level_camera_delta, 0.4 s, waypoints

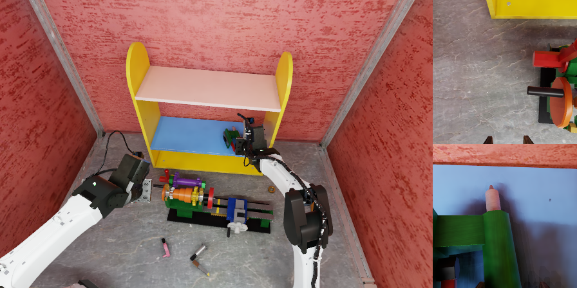R 131 716 640, -16 59 79, 99 12 11, 40. L -227 660 382, -3 81 58, 100 4 -1, 22. Camera 882, 2 75 66, 100 -3 0

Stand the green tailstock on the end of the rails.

R500504499499499500495 L500500500500500500500
